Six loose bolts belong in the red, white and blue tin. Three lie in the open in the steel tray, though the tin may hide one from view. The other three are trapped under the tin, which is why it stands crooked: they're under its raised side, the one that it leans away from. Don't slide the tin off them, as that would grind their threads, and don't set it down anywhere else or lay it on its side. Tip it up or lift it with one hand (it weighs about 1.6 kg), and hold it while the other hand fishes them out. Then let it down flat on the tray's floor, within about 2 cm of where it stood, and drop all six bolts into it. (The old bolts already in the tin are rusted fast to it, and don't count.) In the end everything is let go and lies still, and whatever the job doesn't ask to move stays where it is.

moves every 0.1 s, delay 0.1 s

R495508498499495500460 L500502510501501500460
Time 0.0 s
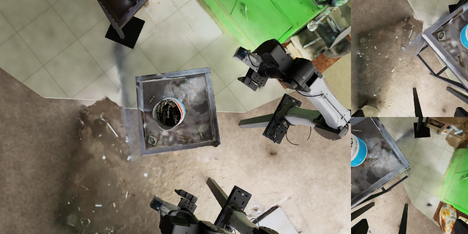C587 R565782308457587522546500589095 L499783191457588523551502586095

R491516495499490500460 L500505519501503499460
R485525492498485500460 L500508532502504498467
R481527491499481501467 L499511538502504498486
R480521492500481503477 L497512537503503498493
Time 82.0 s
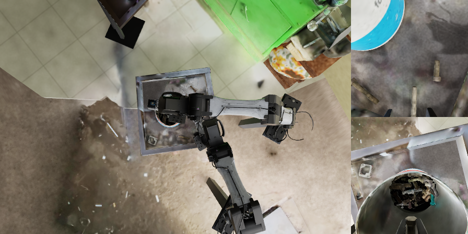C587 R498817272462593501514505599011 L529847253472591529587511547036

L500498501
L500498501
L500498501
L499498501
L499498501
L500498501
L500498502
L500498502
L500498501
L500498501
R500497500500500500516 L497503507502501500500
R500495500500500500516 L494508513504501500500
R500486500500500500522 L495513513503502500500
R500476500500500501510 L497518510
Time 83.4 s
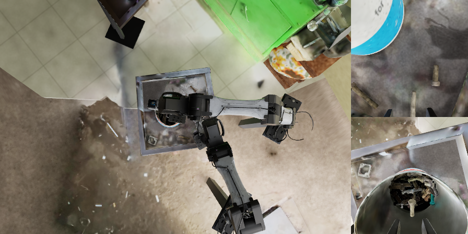C587 R498816273462593502515504599028 L529848255472591532587511547036

R504465504500502501505 L499519504
R511466508499503499500 L501520500499502498500
R524479517498508494500 L502521496498501498500
R534492525497512491500 L503522493496501497500
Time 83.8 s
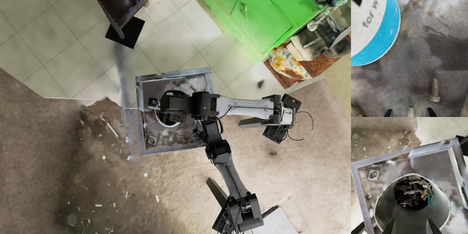C587 R498803273456590502515505599035 L528851258471590534588510547036

R535501528496513490500 L503520491496501497500
R538503530496515491500 L504518491496501497500
R539504528496516493500 L504518490496501497500
R536505524496515494500 L504518490496501497500
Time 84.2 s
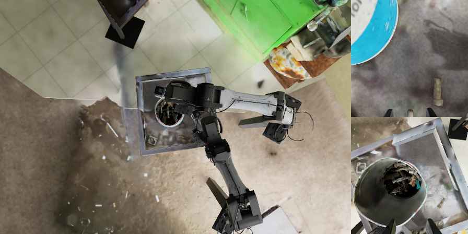C587 R507805281465594504528506596035 L528854257472590533588511547036

R532510524497516495500 L504519489496501497500
R528516525498518496500 L505519489495501497500
R522516521498516496500 L504518490496501497500
R517520520499517497500 L504518490495501497487
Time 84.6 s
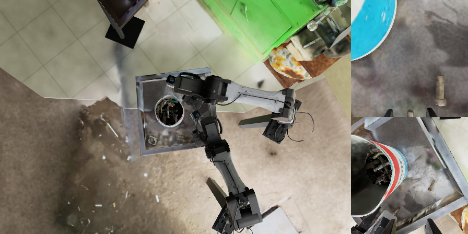C587 R518811288475597506543506590035 L529856256472591531588511547036

R512523519500518498500 L505519488495501497487
R512524516500517498500 L505520487494501497493
R508526515501516499500 L505520486494501497477
R504528513502515501500 L505520486494501497477
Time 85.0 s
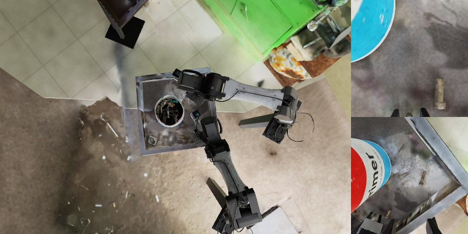C587 R523821292482598508557504582035 L529856257472590532588510547015

R504533513502514500500 L505520485494501497493
R502525512502512501500 L505520485493501497494
R498525512502511502500 L505520485493501497494
R497531512502510502500 L505521485493501497494
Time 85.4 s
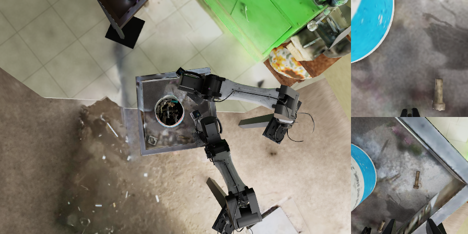C587 R525832294486598510566502575035 L529856257472590533588510547007

R499537511502509500500 L505521485493501497494
R498535511502507499500 L505521485493501497494
R496532511501506499500 L505522485493501497494
R497522509501504500500 L504507487495501497494
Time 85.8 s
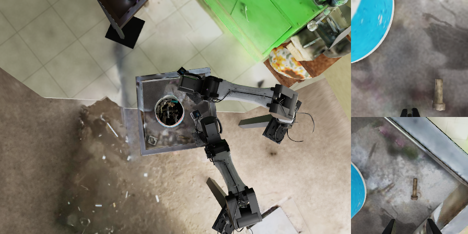C587 R525841295486598512571501571035 L529857257472590533588510546007

R499513508501503500500 L503492489496500498494
R500507506 L502477491497500498494
R501505506 L502474492498500498494
R503505505 L501460497502500499494
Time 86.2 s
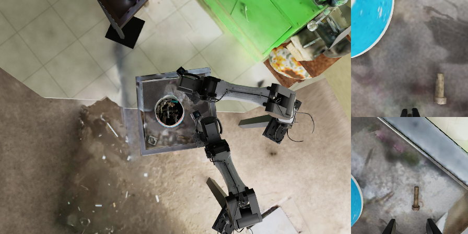C587 R523845296484598513572502570035 L529856255473592530588511546007

R504505505500502497500 L500450502505500499494
R505505505500502497500 L500444503506500499494
R504505504500502497500 L500456502505500499494
R505505504500502497500 L499459502506500498494
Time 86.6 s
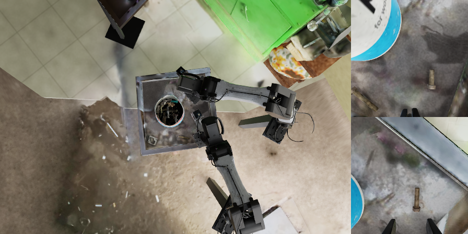C587 R523844296484598513572502570035 L529843257473590533588509546007

R505505505500502497500 L499460503507500497494
R505505504500502497500 L497453508510500497494
R505505504500502497500 L495445513513500498494
R505505504500502497500 L494443515515500497494
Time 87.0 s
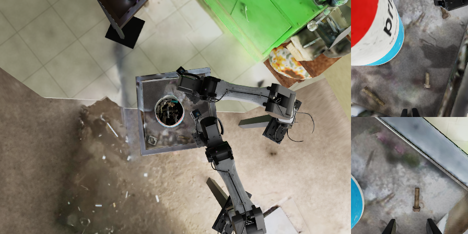C587 R523844296484598513572502569035 L527834258474589538588505547007

R505505504500501497500 L494446514514500497494
R505505504500501497500 L490449516514500496494
R504505504500501497500 L488450517514501496494
R504505504500501497500 L489458515512501496494
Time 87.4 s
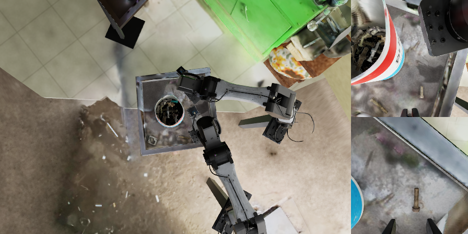C587 R523844296484598513572502569035 L523820264474583549587498549007

R504505503500501497500 L485463515509502496494
R504505503500501497500 L482469515506503496494
R504505503500501497500 L478471515504503496494
R504505503500501497500 L473476512501504496494
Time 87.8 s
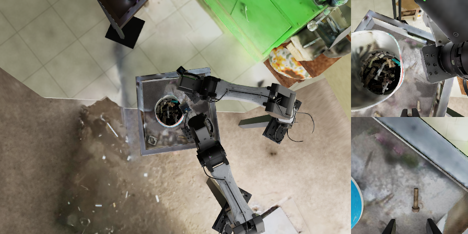C587 R523844296484598514572502569035 L516808269475578557586491549007

R504505503500501497500 L470481510497506495494
R504504502 L470486508495506495494
R503502502 L473500502491507495494
L478512496487508494494
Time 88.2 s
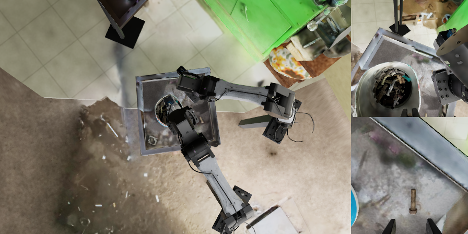C587 R524846297486598514573501569035 L503802275477579557587489549007

L490512493489508495494
L497519492491507495494
L504521491494506496494
L504519496497505497494
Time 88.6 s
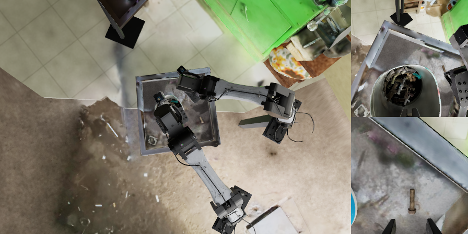C587 R524846297487598514573500569035 L497806274482585549588492546007

L501521497497504497494
L499517500499503498494
L497511502
L499511502
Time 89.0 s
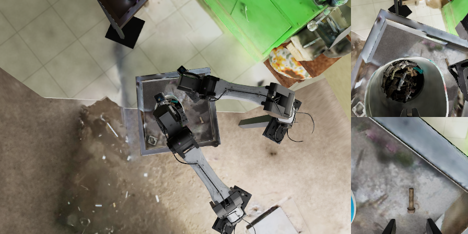C587 R525846297487598514573500568035 L498812272485588546589492545007

R498499500 L499510502
R498499500 L500510502
L499508502
L499507503
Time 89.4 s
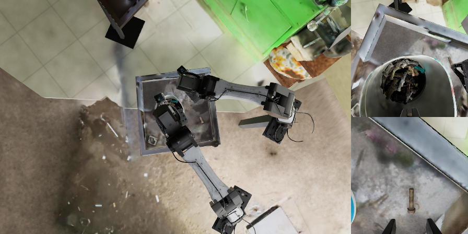C587 R524846297487598514573500568035 L498816272486588545589492545006

L499503503
L500500502
L500498502
L501498501
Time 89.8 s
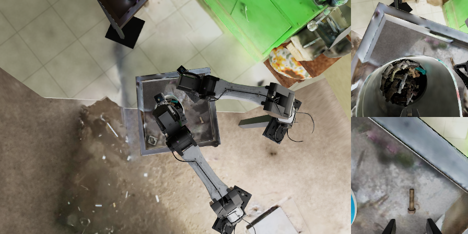C587 R524846297487598514573500568035 L498818273486588545589492545006

L501498501
L501497501
L501497501
L501497501
L501497501
L501497501
L501497501
L501497501
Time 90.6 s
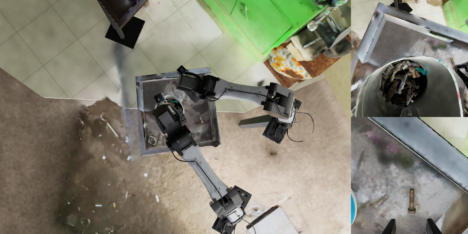C587 R524846297487598514573500568035 L498818273486588545589492544006

L501497500
L500498500
L501498500
L501497500
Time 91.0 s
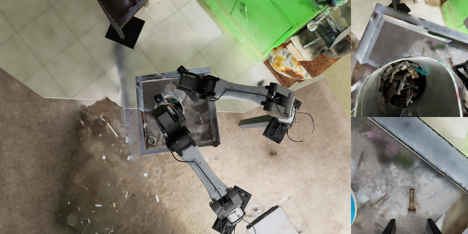C587 R524846297487598514573500568035 L498818273487588546590491543006

L501497500
L501497500
L501497500
L501497500
L501497500
L501497500
L501497500
L500498499
L500498500
L500498500
R496507503497501499500 L500496500500500501521
R492515505495501498500 L500496500500500501521
R493522505494501496500 L500485499500500501518
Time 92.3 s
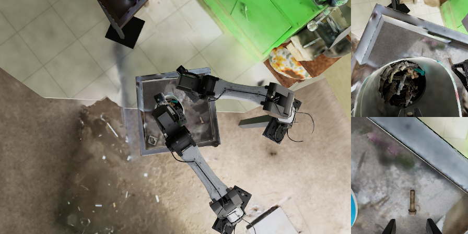C587 R523847298487598514573500568035 L498818273487588546590490543018

R499525502493501495500 L501474499
R503520498495500497500 L506461496
R503514497496500498500 L512457492500501501500
R502509497497499500500 L515469489497501499500
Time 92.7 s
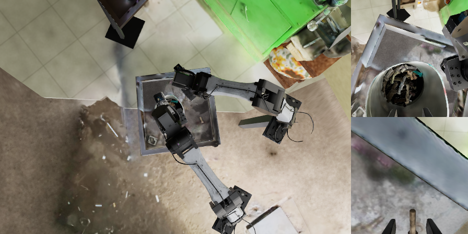C587 R522854299492599510574499567035 L497809273485586549590491543028

R504511497497499499500 L526483481496502499500
R505513496497499498500 L535491476497504501500
R507514496497499497500 L542497473497505502500
R509515496497500497500 L539501477499505504500
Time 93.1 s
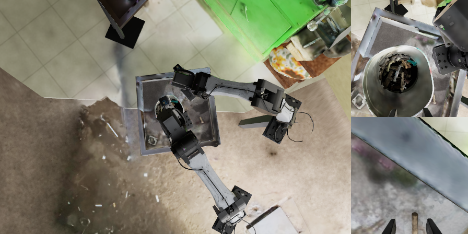C587 R521855299492599509574500567035 L505806268489588546591490541028

R509514496497500497500 L533505483501505506500
R509514496497499497500 L530514485501504506500
R509513496497499497500 L518510492501503505500
R510515495497499497500 L514513498502503506500
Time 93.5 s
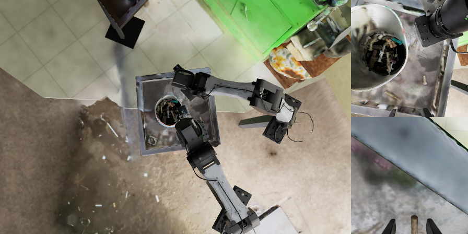C587 R522856299492599509574500567035 L518810260491589544593492535028

R511518495497500496500 L513518502503504507500
R512520495497499496500 L519528498502504506500
R512520495497499496500 L514518501502504505500
R513521494496499495487 L509517507503503506500
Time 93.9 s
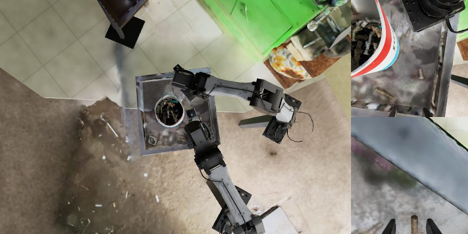C587 R522856299492599509574500567035 L525820257491590544595494530028

R514523494496500495487 L506520511504503507500
R516525495497500493493 L509530509503503506500
R517525495497500493500 L507525508502503505500
R517525495497500493477 L503524513503502505500
